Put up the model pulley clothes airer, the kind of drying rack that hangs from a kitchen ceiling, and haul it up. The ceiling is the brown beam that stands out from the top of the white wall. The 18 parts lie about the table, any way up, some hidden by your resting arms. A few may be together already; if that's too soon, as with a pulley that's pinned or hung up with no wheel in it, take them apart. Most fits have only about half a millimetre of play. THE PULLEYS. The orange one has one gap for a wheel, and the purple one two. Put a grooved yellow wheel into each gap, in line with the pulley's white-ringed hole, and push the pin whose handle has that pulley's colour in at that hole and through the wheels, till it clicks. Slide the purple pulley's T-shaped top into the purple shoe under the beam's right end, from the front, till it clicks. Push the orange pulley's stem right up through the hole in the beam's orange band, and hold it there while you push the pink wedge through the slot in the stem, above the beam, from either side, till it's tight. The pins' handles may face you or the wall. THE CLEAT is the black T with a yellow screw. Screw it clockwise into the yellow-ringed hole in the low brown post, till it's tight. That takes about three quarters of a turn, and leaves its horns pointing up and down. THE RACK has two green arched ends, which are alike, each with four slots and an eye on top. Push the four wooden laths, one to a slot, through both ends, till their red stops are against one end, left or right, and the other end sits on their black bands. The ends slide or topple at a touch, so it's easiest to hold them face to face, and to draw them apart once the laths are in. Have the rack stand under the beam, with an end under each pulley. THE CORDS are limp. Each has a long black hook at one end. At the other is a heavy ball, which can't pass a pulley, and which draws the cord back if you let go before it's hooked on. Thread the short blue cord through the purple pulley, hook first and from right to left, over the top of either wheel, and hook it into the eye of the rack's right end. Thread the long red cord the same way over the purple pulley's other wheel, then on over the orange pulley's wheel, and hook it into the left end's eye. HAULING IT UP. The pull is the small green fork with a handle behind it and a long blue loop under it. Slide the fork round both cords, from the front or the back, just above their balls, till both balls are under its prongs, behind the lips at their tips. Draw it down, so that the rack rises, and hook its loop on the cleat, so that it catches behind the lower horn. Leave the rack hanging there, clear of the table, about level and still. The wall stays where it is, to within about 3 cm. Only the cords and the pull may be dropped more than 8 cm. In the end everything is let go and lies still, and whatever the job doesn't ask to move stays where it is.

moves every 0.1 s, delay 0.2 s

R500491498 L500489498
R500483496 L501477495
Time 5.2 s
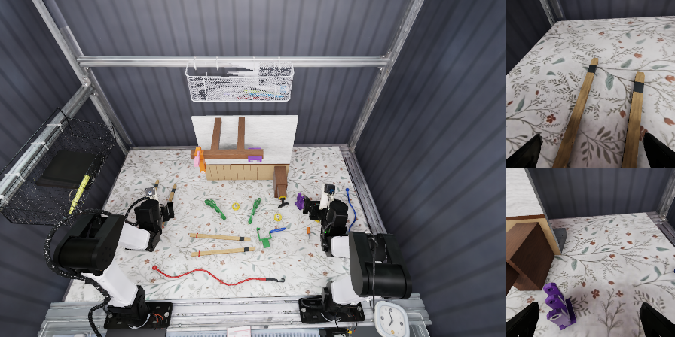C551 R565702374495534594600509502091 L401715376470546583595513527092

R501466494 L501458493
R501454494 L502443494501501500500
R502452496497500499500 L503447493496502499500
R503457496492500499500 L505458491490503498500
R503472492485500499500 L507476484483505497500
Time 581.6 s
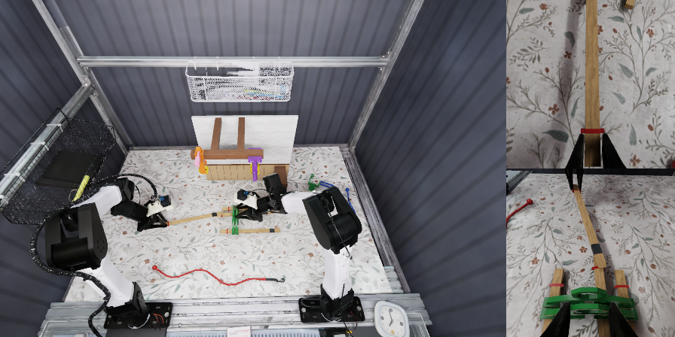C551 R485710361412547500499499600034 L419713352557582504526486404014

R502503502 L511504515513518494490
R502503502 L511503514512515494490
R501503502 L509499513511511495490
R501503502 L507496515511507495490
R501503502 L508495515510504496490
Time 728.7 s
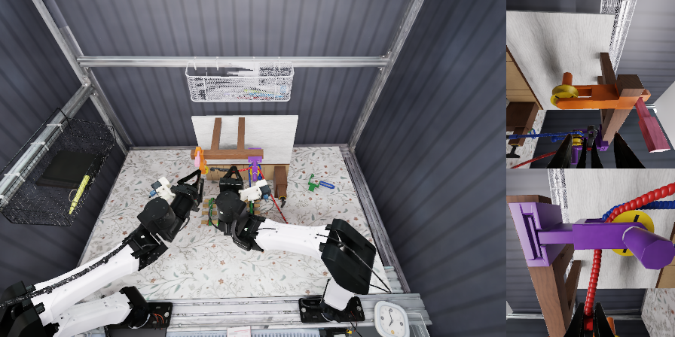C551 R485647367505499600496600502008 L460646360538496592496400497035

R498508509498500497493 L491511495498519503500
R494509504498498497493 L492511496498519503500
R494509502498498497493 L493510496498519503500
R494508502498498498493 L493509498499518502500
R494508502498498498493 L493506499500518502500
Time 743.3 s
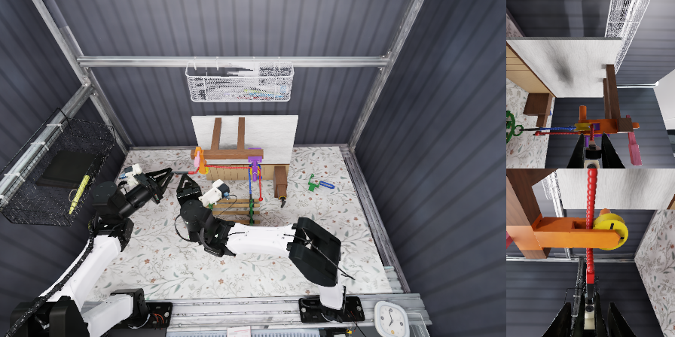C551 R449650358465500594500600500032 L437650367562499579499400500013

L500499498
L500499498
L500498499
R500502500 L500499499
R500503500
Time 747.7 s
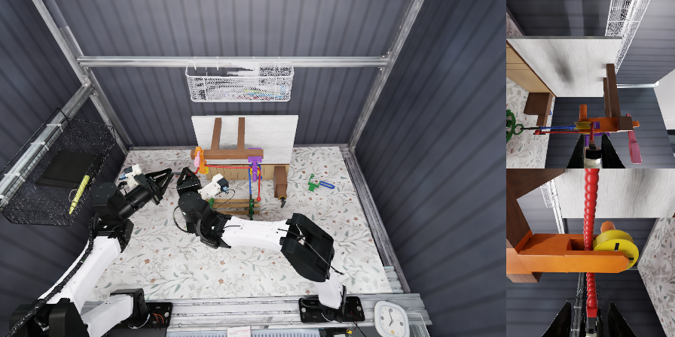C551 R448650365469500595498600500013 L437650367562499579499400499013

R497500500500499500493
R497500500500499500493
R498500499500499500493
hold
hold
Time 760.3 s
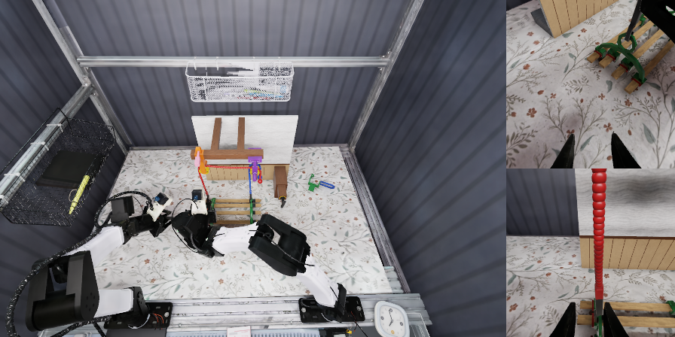C551 R456691367498520598600501502024 L426706357556562556571499430031

R510506496500503497500
R510507497500503497500
R509507497500503497500
R509508497500502497500
R507506498500502498500
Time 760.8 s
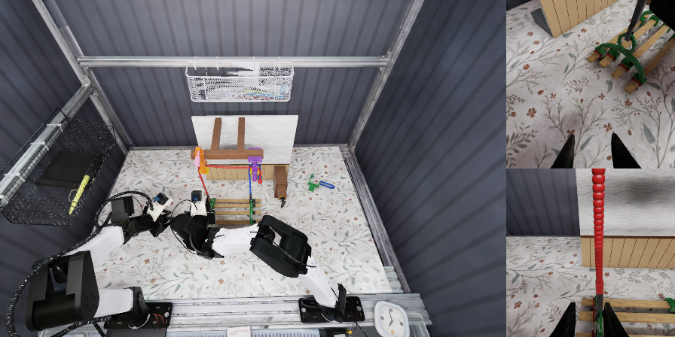C551 R456691366498520598600501502024 L426706357556562556571499430031

R504503498
R501498499
hold
hold
hold
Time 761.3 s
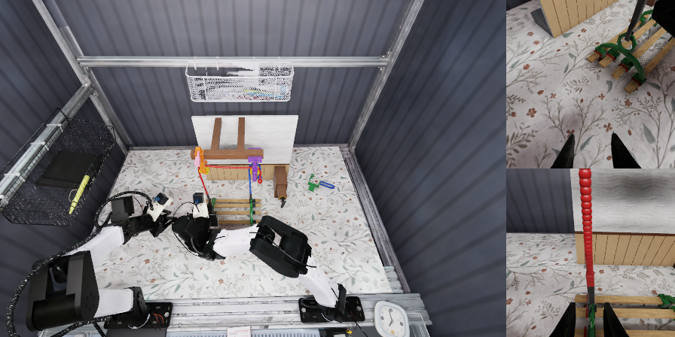C551 R458693365500520598600498500024 L426706357556562556571499430031

hold
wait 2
R500498489
R500496477
R517492472495500499500
R534490474490499498500
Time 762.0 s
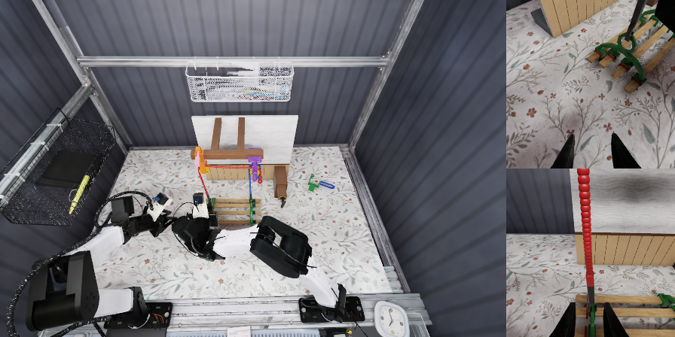C551 R458692363500520598600499500024 L426706357556562556571499430031

R552493487486501498500 L509491499502498501469
R557500497484502499500 L519482499505497503469
R538507489486501497500 L532466499509494505489
R520513475489499495500 L535453503514490507500
R524510469487498494500 L536447506516486508500
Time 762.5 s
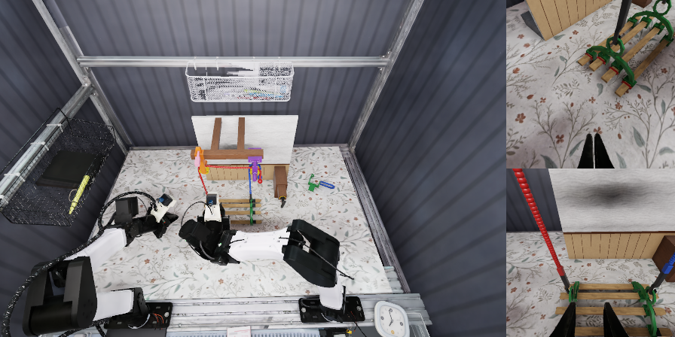C551 R472683355500528596600503499024 L432704355557562554569500428000

R539503470483497494500 L533448508515483508500
R562500482479499495500 L530448515515480508500
R573502490477500496500 L528442523517478508500
R577512494475500494500 L527439524518476504500
R574521494472498493500 L528442522518475501500
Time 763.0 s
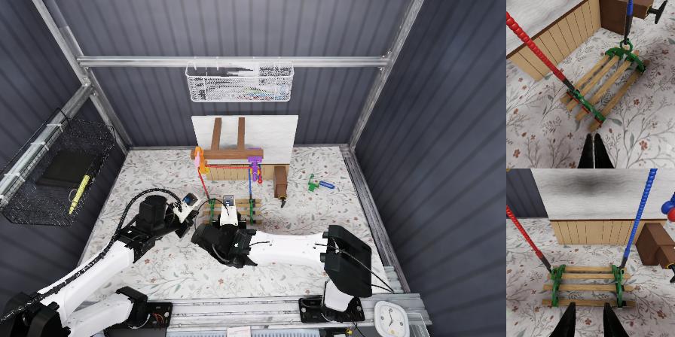C551 R489677346498544590600505500024 L457686352551556566568521430000

R571522494471496492500 L529444516518475495500
R569520494471494493500 L531440513519476490500
R566517493471493493500 L534435509520476482500
R564517492470491493500 L536432507520476476500
R552518491472489493500 L538431508520476471500
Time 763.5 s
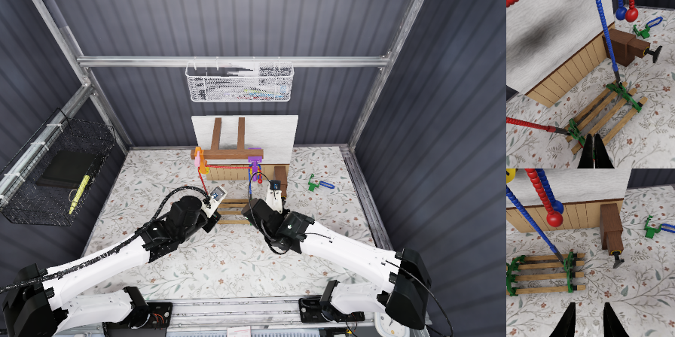C551 R522675347502565576600506492024 L477672352542545579576531442000

R541515490474488495500 L538430511520477468500
R524509491479487498500 L538430515520477465500
R514504494483488500500 L538430517519478463500
R503503495489489500500 L526439525516481467500
R496503496492491500500 L512448532512484472500
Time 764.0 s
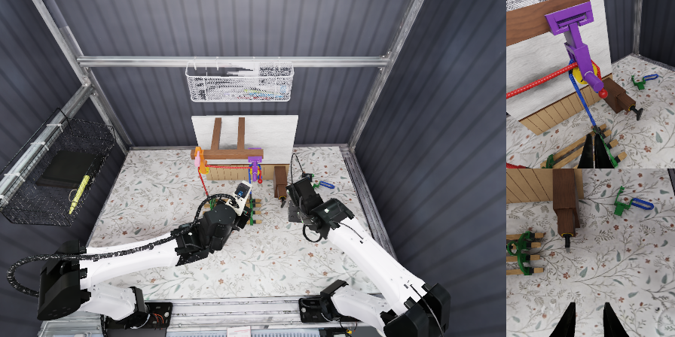C551 R542678346505581558600499492024 L498658352538521590588520458000

R493503498494493501500 L496459533509487479500
R493502499496494501500 L489467532506490485500
R494501501496495501500 L487474523505492489500
R494500501497496501500 L490479513504494491500
R495500502497497501500 L493482507503496493500
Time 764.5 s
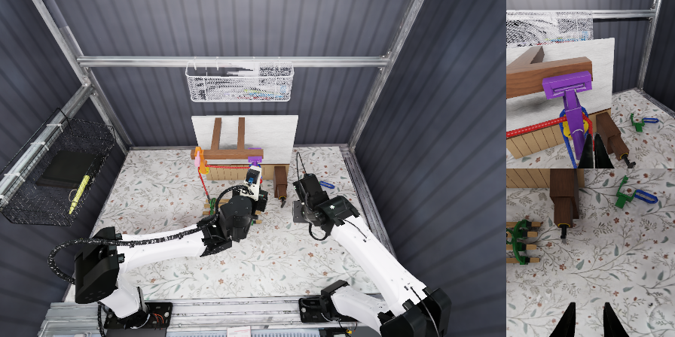C551 R544679345502585553600499498024 L506649361531505595595505469000

R497502502 L494483505503496493500
R499503501 L494484505503496494500
L494484505503496494500
L494486505502496494500
L495490504501497496500
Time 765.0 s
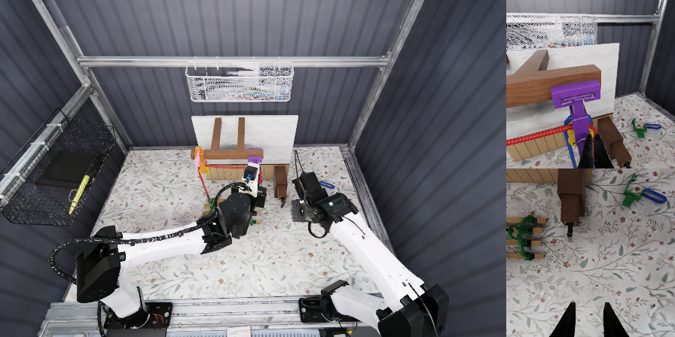C551 R542679345499586551600500501024 L505647362530503595595502470000

L496495503501497498500
L498500501
hold
L500502500
hold
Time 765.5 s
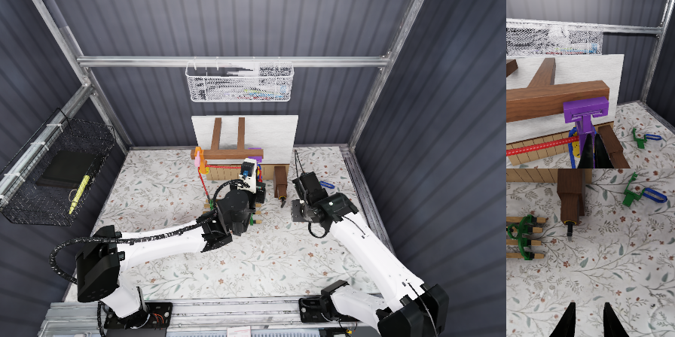C551 R542679345499586550600500501024 L504643363527499596596498473000

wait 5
L500501501
L500501502
L500502503
L500501505
L500501505
L500500505
L501498504
L502497503
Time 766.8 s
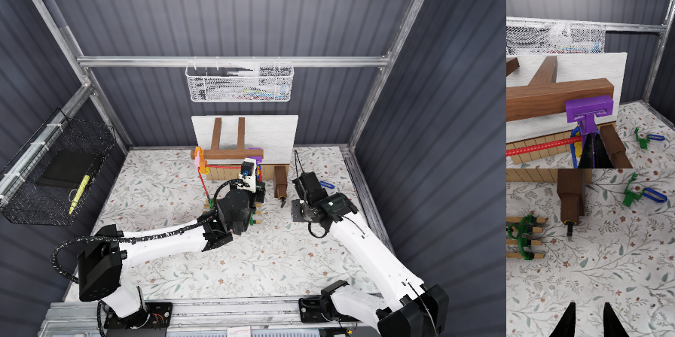C551 R542679345499586550600500501024 L504644365525500597597499475000

L502497503
L503497503
L502497503
L502497503
L502498503
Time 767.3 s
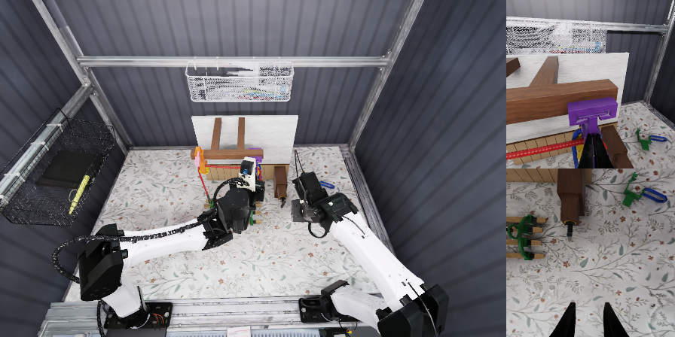C551 R542679345499586550600500501024 L503644366525500597597498475000

L503498503
L503498504
L502497504
L502498504
L502498504
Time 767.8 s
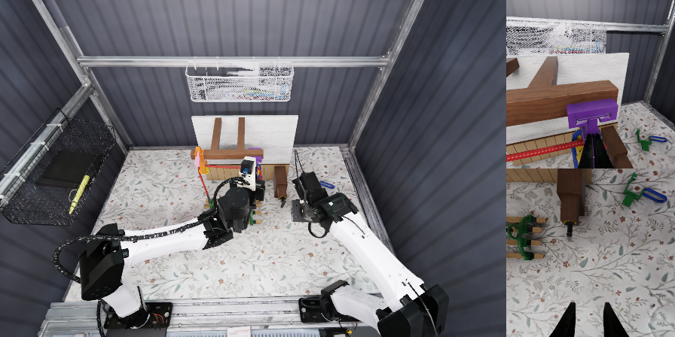C551 R542679345499586550600500501024 L504644366525500597597498475000

L501498503
L501498503
L501498503
L501498503
L500499503
L500500500
L500500500
hold
